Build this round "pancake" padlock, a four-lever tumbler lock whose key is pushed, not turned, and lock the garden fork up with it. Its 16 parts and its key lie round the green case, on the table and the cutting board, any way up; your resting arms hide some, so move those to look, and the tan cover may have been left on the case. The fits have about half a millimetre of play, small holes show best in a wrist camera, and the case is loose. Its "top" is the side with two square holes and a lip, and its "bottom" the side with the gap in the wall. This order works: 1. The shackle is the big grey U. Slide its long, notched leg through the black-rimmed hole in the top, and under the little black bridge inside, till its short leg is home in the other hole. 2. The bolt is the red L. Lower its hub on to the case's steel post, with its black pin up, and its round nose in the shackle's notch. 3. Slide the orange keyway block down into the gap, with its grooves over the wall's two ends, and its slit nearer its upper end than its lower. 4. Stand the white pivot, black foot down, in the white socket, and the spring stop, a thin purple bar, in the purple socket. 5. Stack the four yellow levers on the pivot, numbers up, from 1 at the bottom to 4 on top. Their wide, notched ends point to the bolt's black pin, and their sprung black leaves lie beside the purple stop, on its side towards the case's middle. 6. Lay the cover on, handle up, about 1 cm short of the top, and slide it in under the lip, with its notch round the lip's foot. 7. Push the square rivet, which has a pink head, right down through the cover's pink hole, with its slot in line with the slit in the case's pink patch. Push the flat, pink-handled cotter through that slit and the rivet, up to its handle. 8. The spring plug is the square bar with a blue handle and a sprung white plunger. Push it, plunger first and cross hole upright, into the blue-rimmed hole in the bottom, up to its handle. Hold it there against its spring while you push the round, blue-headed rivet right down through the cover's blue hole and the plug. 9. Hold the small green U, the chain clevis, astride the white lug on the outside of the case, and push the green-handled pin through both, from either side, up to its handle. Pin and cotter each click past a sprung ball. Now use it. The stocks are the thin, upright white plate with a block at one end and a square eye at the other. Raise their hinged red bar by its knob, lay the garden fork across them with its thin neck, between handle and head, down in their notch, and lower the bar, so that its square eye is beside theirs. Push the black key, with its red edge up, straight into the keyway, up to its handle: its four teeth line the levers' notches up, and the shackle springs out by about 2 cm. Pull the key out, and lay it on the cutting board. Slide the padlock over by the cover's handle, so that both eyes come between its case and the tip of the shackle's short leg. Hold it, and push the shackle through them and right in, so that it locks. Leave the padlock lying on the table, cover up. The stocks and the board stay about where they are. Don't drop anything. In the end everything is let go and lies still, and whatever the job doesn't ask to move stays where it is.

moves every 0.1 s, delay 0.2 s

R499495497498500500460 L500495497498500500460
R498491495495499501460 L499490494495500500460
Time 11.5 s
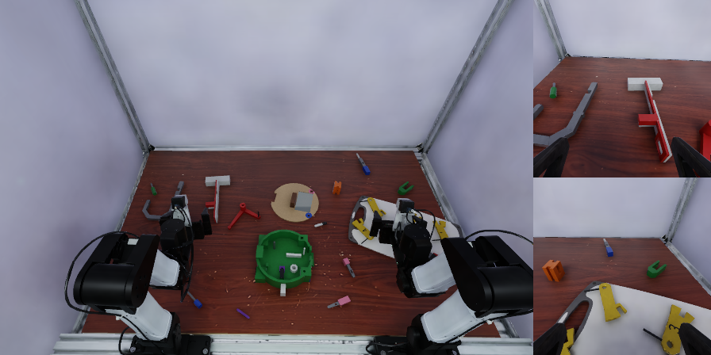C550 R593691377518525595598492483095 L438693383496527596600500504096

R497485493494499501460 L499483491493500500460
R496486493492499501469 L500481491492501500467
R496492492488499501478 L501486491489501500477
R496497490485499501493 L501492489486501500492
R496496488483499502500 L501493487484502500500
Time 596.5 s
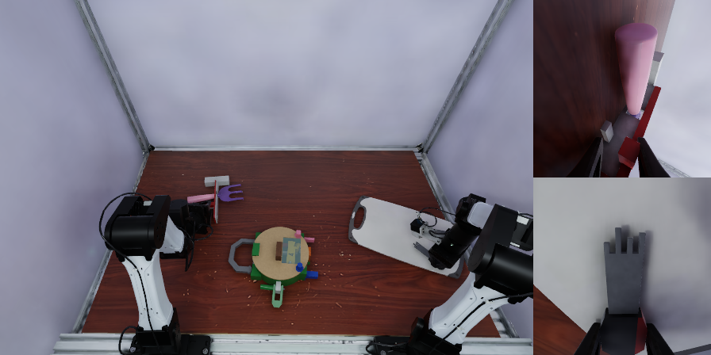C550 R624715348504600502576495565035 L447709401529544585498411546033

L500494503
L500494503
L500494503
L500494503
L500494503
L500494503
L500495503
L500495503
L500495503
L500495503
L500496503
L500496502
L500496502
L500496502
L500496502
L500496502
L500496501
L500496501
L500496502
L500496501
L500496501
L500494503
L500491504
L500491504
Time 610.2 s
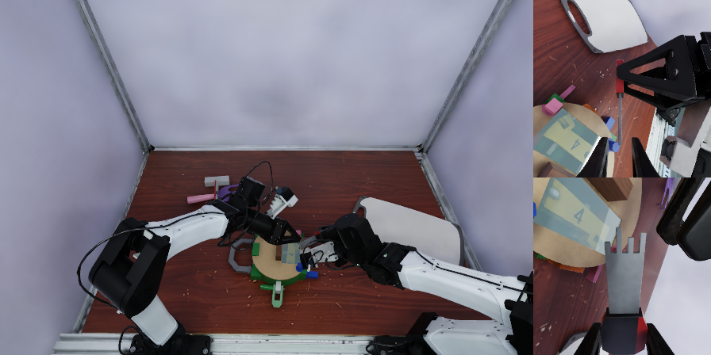C550 R534687356464561571470421553035 L518681348584554494536437431023

L512507500
L509504501
L508504502
L507503502
L508504501
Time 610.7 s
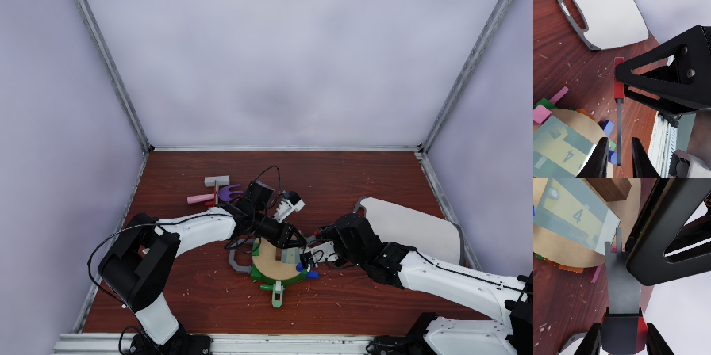C550 R534686356464561571470421553035 L522684347584555493536437431023

L509505501
L509505501
L509504501
L507502502
L505500502
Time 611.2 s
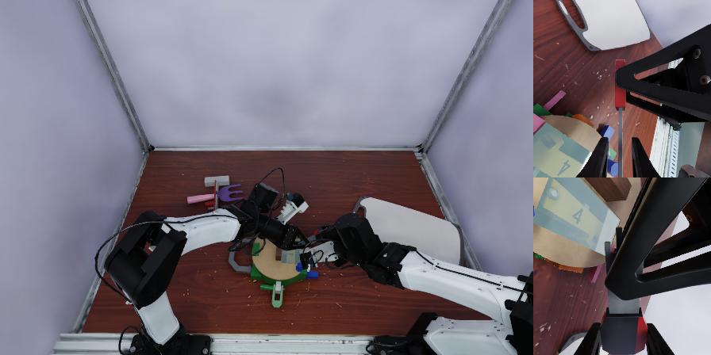C550 R534686356464561571470421553035 L525687346583555493536437431023

L502499503
L501499502
hold
hold
L500499502
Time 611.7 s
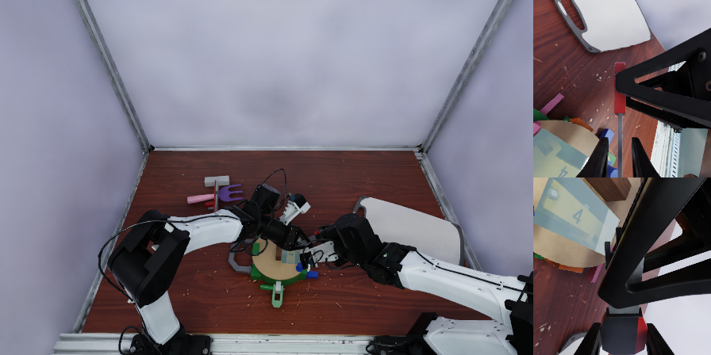C550 R534686356464561571470421553035 L526687347584555493536437431023

L498498502
L498498502
L498499501
L498499499
L498500499
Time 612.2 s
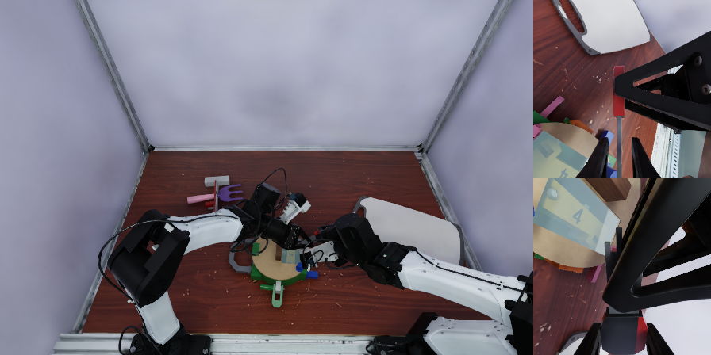C550 R534686356464561571470421553035 L526686347584554494536437431023

L498500499
L498500499
L498500499
L498500499
L498500499
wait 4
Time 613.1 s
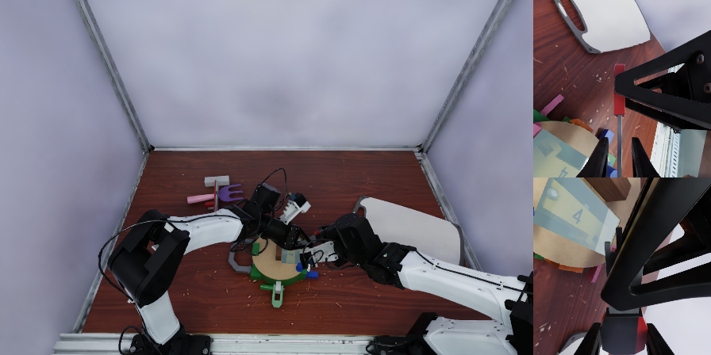C550 R534686356464561571470421553035 L526687347583555493536437431023

hold
hold
L500498499
L501498499
L500498499500500499478
L500498499500500499478
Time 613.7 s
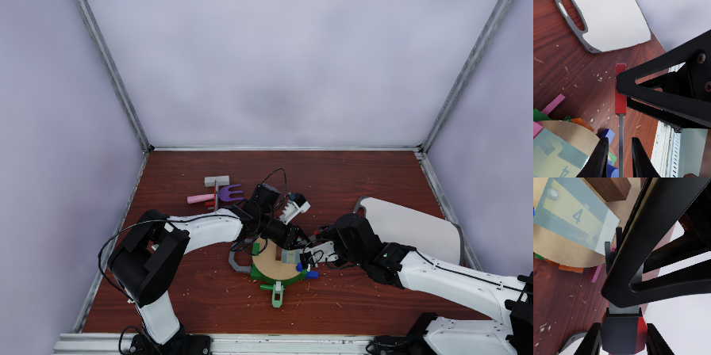C550 R534686356464561571470421553035 L526687347583555493536437431023

L500499500500500500492
L500499500
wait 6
R500500500500500500525
R500501500500500500525
R500500500500500500522
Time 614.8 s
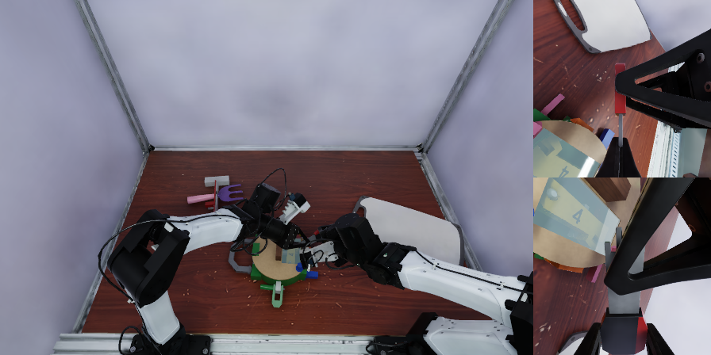C550 R534686356464561571470421553036 L526687347583555493536437431003

hold
L501498500
L501498501
L501498501
hold
hold
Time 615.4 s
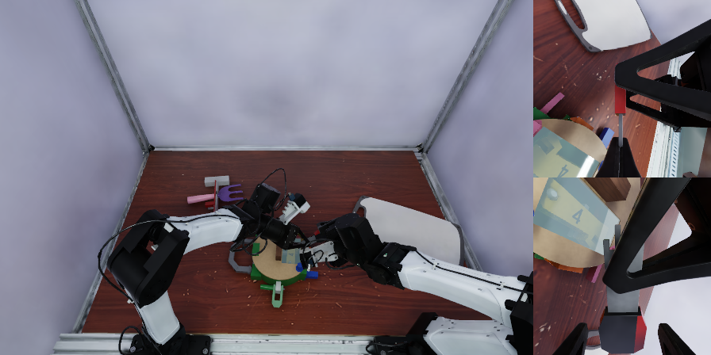C550 R534686356464561571470421553058 L525687347583555493536437431003

hold
R502496496
R505492491
R510485483
R514483477
R518488483491501496500
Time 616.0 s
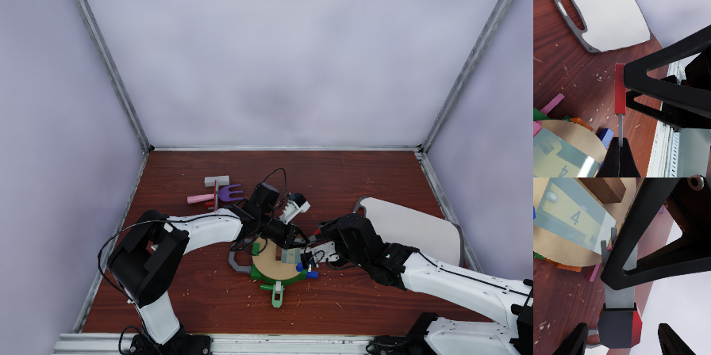C550 R534683354462559572471419551058 L526686347583555493536437431003

R521495492483501493500
R522503500476500492500
R524510500471499492500
R522514493469497494500 L502500501503500499499
R520512488467495496500 L504500501505501499499
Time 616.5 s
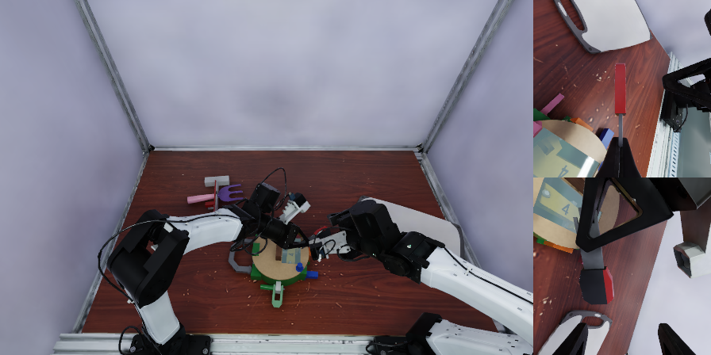C550 R541672355465566566474425561058 L526686347583555493536437431003

R518508484467495500500 L506500504510502497499
R518504483468496503500 L507501506514502496499
R516501480468497506500 L510501506519503495499
R515499479468497508500 L511504506521504495499
R511498479470498510500 L511505506524504495499
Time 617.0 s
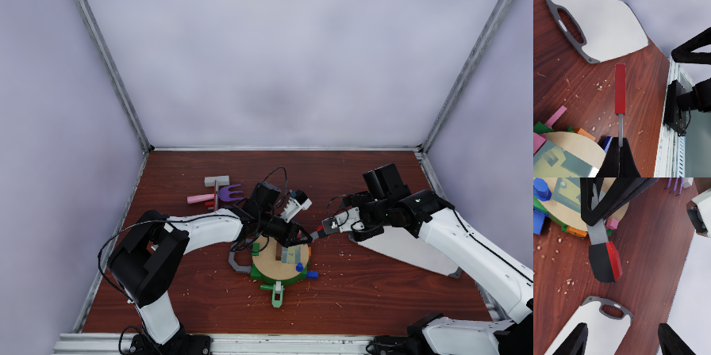C550 R549668358465582545478446581058 L528685349586551498532443424003

R509499479472498511500 L511504508525504495499
R499510478478497508500 L510507507525503495499
R492518480483496506500 L509508506523503496499
R490522483487496504500 L507511505518502497499
R492520485489497503500 L508512505519502497499
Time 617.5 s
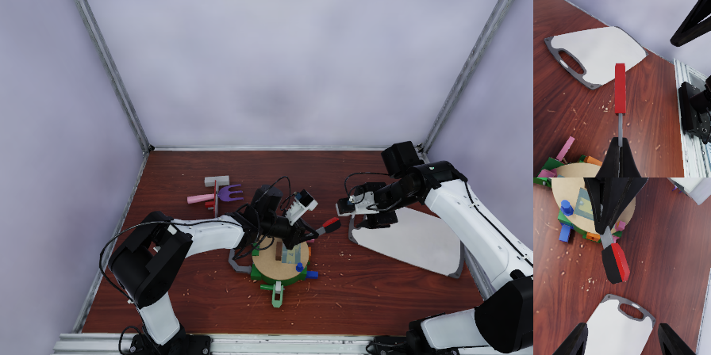C550 R553665358457586528485463592058 L532682351590542507523466409003

R494519486490497502500 L508514504521501497499
R496516488491498502500 L508516503523501496499
R496515489492498502500 L508515502524501496499
R497515489492498501500 L508513503525500495499
R497515488492498501500 L507510503526500495499
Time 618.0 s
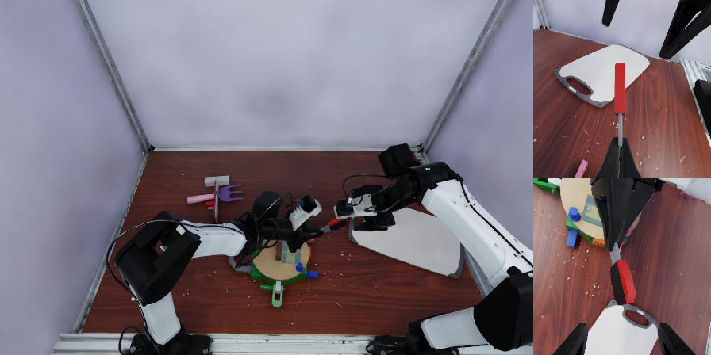C550 R552667357456586526484464592058 L535683352593533514518489402003

R497512490493498501500 L506508501526499495499
R498508492494499501500 L504508500525499495499
R499503495497499501500 L502508499522498496499
R500501496 L501508499518498496499
R501500497 L499509500512498498499
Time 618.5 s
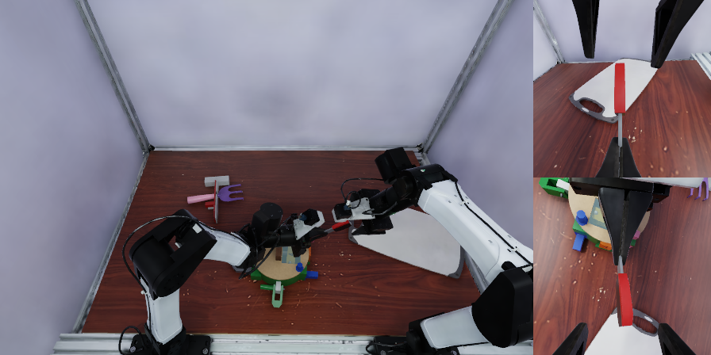C550 R550670355454586520483470594058 L538684353596521520517517403003

L498510500506498499499
L498512499
L497515498
L497518498499499503499
L497519497498499503499
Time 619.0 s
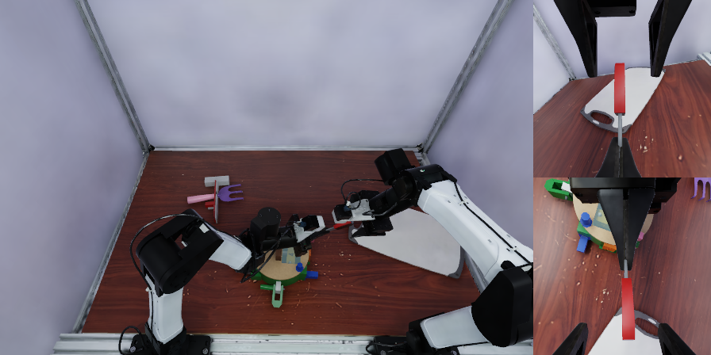C550 R550670354454587519483471594058 L539682353596514523518528406003

L498517498498499503499
L499511499
L500503500
hold
hold
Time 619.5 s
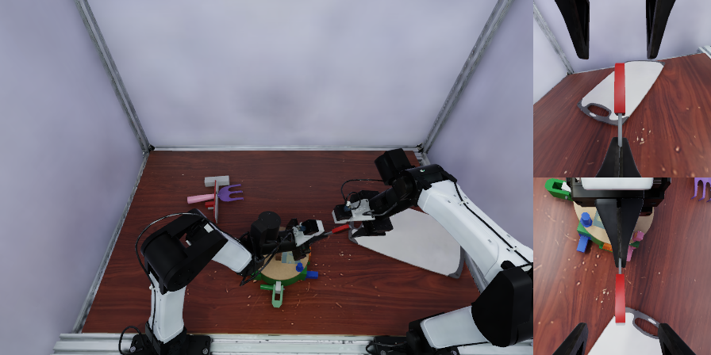C550 R550670354454587519483471594058 L538687353596517523518527405003

hold
hold
hold
hold
hold
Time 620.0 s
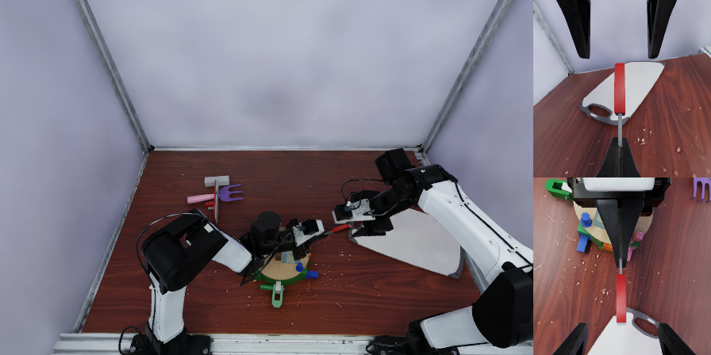C550 R550670354454587519483470594058 L538686353596517524519527405003

R498503500499500500484
R496505500498500501484
R495508500498500501491
R494510501
R493510502
R491509503
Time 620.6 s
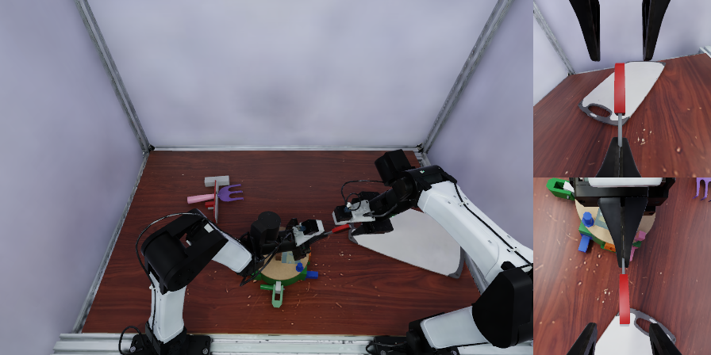C550 R550672353454587518483472594043 L538687353596517524519527405003

R491509505
R491510505
R493508505
R495506504
R496505504
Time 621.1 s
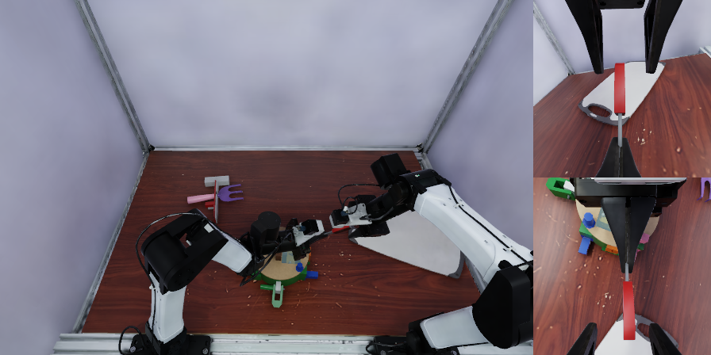C550 R549674353453587518482471594043 L538687353596517524519527405003

R496505503
R496505503
R496505503
R497504502
R498502501
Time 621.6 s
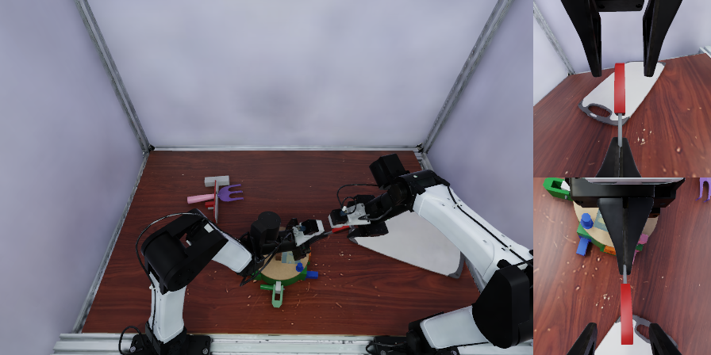C550 R548675354453587518482471594043 L538687353596517524519527405003

hold
hold
hold
hold
R500500500500500501460
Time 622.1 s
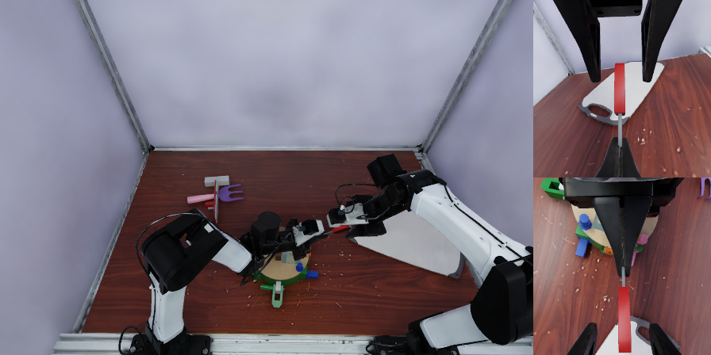C550 R548675354453587517483472595043 L538687353596517524519527405003

R500500500500500501460
R500500500500500501481
R500500500500501500493
R500500500500501500493
R500499500500501500493
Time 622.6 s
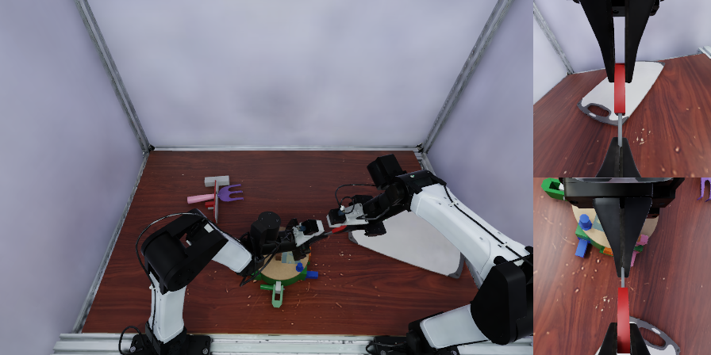C550 R548675354453586517483472594008 L538687352596517523518526405003

hold
hold
hold
hold
L500499500501500500527
L500499500501500500527
L500499500500500500519
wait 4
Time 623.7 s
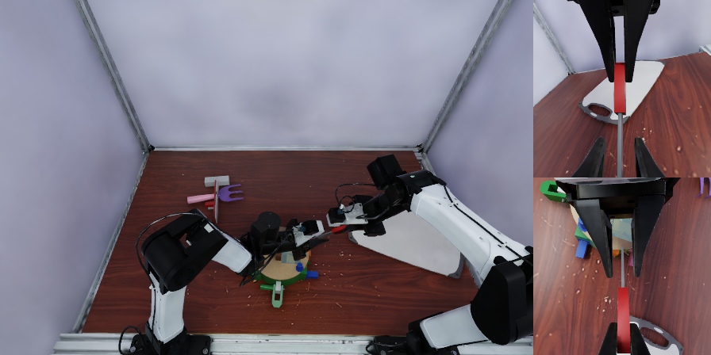C550 R547676354453587517485473595008 L538687353596517524518527406028

hold
hold
hold
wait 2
L493498499
L485497498
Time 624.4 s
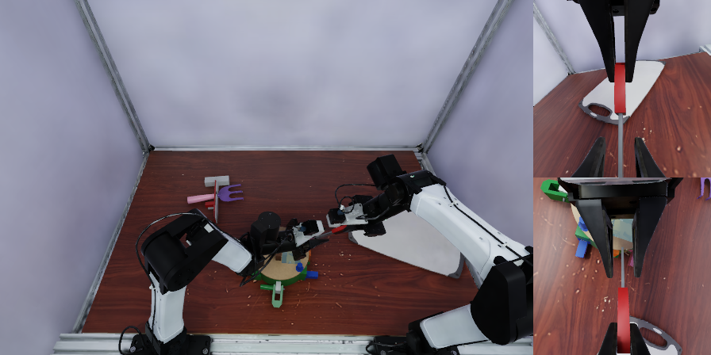C550 R547676354453586517484472595008 L538687353596517524518527406028

L473494495
L466491493
R503504501498500502493 L475487499493497500500
R505509502497500504493 L490485504487495502500
R508519501493501509493 L501491508480493504500
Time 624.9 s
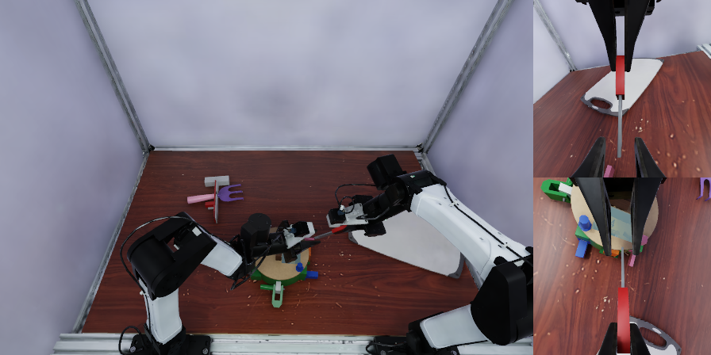C550 R547675354453586517483472595008 L529685351595518526521526406028

R511529500489502514493 L504499513477490506500
R512538498487503518493 L504507512475488507500
R511539496486504522493 L503512509473488509500
R508537494488505525493 L500512508474487509500
R507534493490506527493 L499509508475486509500
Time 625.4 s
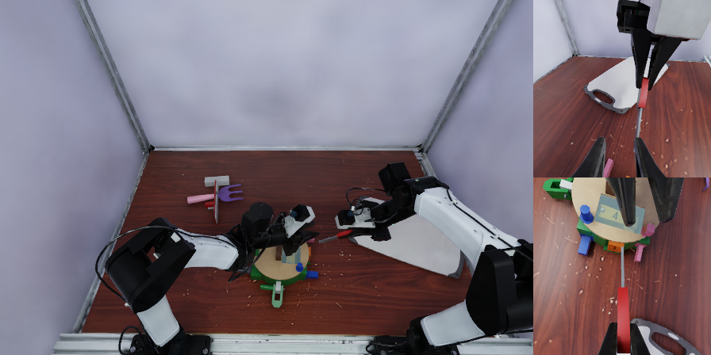C550 R554686354443581511492481598008 L531682354591530530530504405028

R505531493492507527493 L496508507476485509500
R505529493493508528493 L495509505476484510500
R499527495494508526493 L493509504477483510500
R494527496496508524493 L491508502478483511500
R484523499498506517493 L489508501479482511500
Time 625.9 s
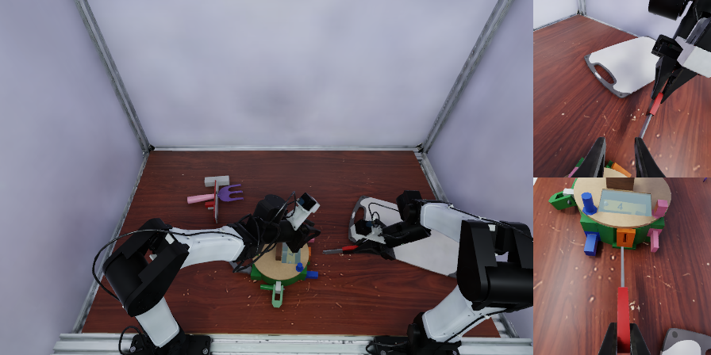C550 R559701350423564509507494600008 L531684356581549533546482413028

R478520503500504512493 L487507500480482511500
R483511507501503508493 L484507498480481512500
R488505506499502507493 L482507497481481513500
R495501504497503506493 L480507496482480514500
R497501500495503505493 L478508494483480514500
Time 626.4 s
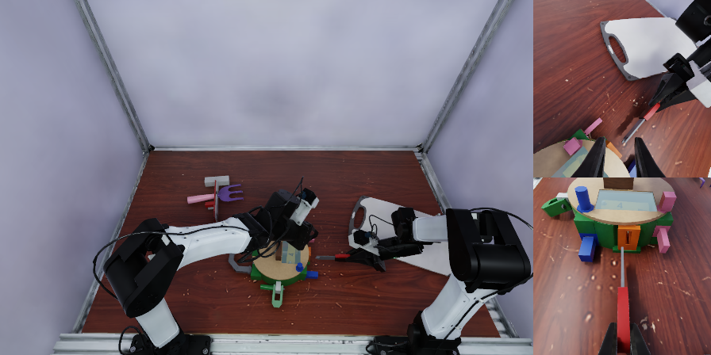C550 R554708350417555513510492599008 L529686355566567533566471430028

R497501497495502505493 L475510493484479516500
R497502495494502505493 L473511492484479517500
R498502495495501504493 L471511491485479518500
R499501496496501502493 L469513491485479519500
R500500498 L466517489486478521500
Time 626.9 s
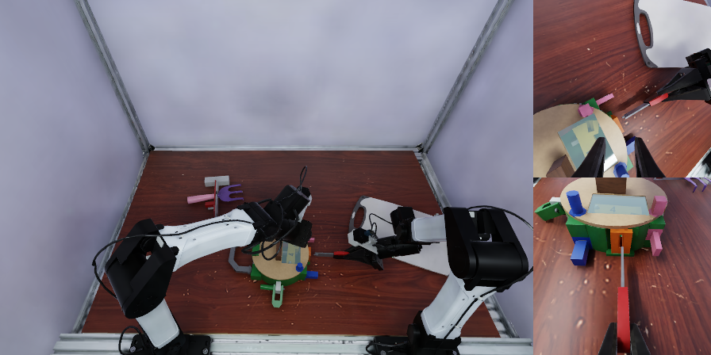C550 R553708350416552513512494599008 L524684353547582534583472452028

L463517487487478522500
L463517487489480522500
L465515489490482521500
L469514491492484519500
L476512494494489515500
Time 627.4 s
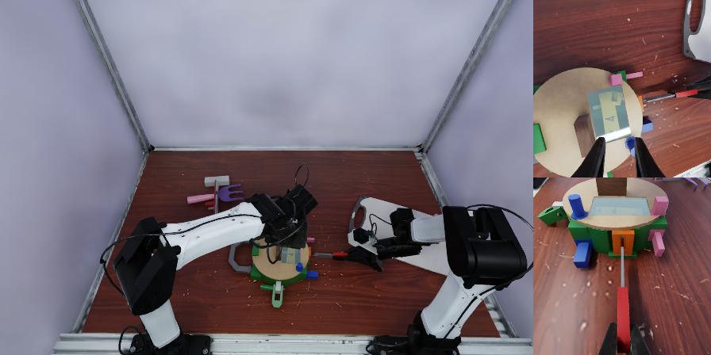C550 R553708350415552513512496599008 L515686350522593530596485476028

L481513496496492512500
L485513499497495510500
L488514501498496509500
L489515501498496508500
L490515502498496508500
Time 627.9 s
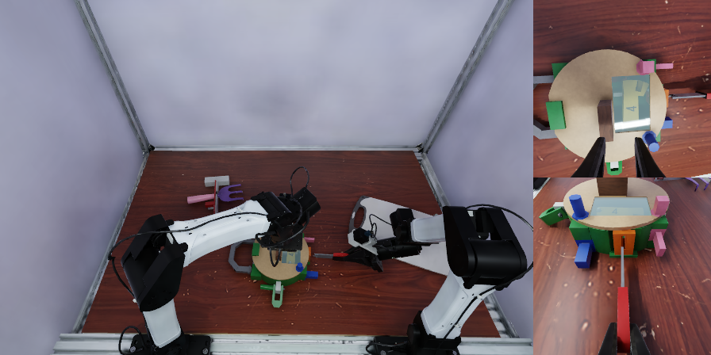C550 R553708350415552512512497599008 L510689348510596527599494485028

L489515501498496508500
L490513501498497507500
L490511501499498507500
L490509501499498506500
L491509500499499506500
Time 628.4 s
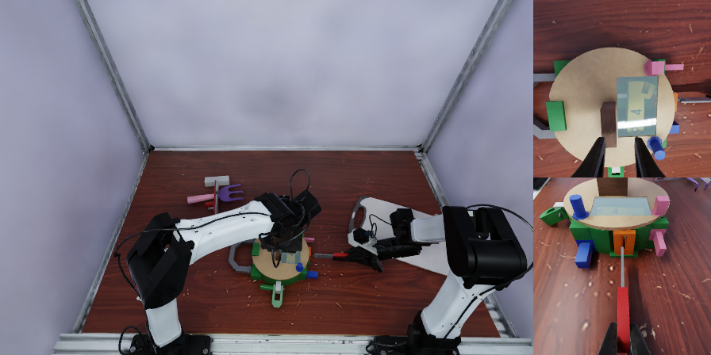C550 R553708350415552512512497599008 L510691349507596527599496488028

L491509500499499506500
L491509500499499506500
L492509500498499505500
L493506499498499504500
L495503499
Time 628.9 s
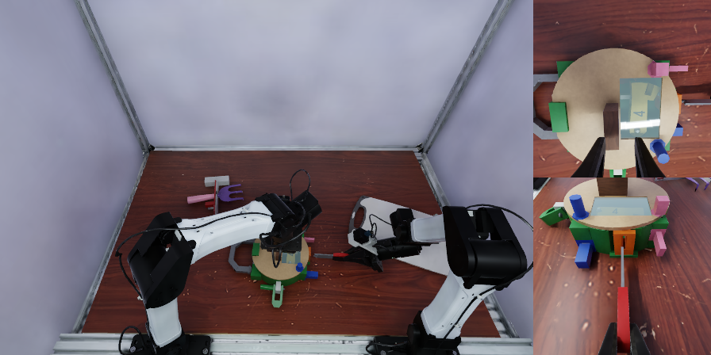C550 R553708350415552512512497599008 L508693349504596527599499488028

L498500499
hold
hold
hold
hold
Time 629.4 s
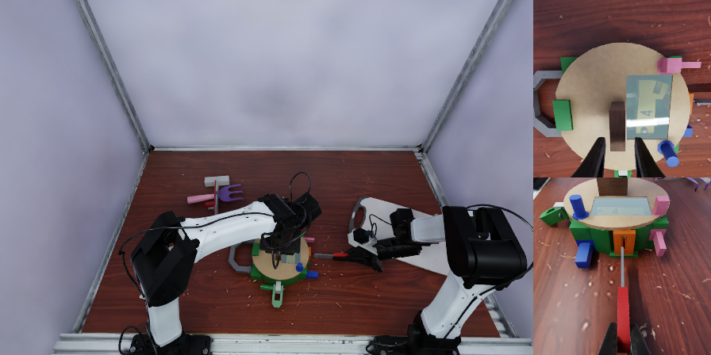C550 R553708350415552512512497599008 L507694348502597526599501489028

L500502502500500499509
L498506504500499499509
L498510505500499499506
L498514506
L500515506
L502514506
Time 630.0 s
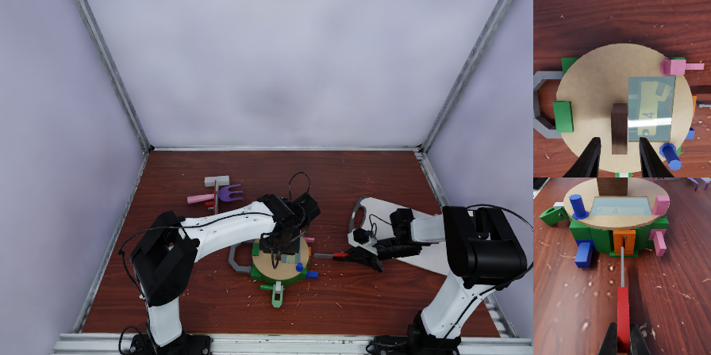C550 R553708350415552512512497599008 L506695349501597526599501490038

L502512505
L502511505
L502512504
L502512504
L501510504
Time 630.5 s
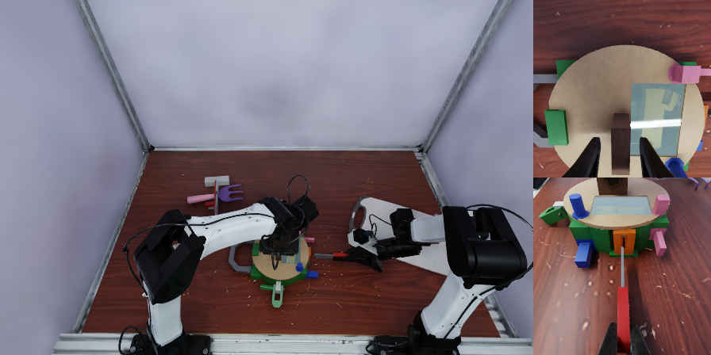C550 R553708350415552512512497599008 L507699350501597526600501491038

L501507503
L501504503
L501504502
L500504501
L500504501
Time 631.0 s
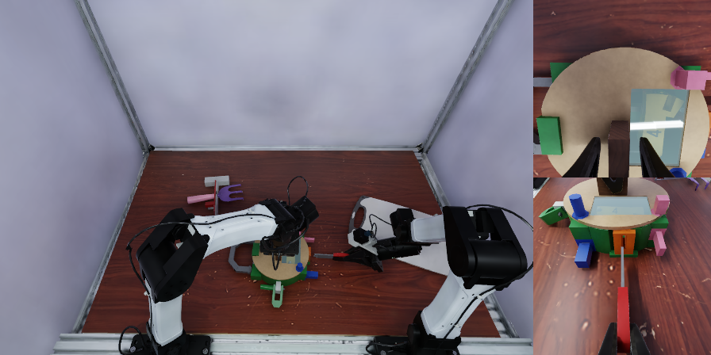C550 R553708350415552512512497599008 L507701351501597526600501491038

L500503500
hold
hold
hold
hold
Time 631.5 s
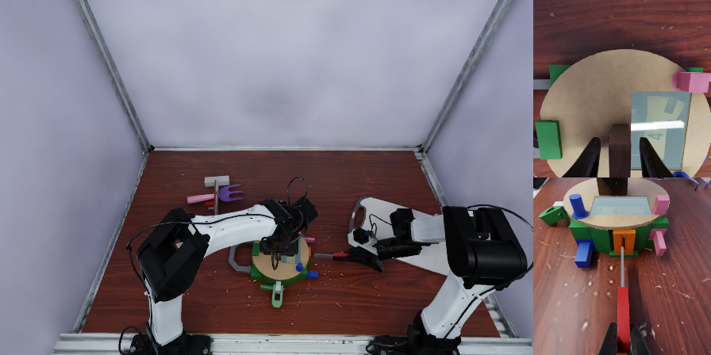C550 R553708350415552512512497599008 L507702352502596526600501490038

hold
L500500499499500500463
L500500500500500500463
L500500500500500500484
L500500500500500500486
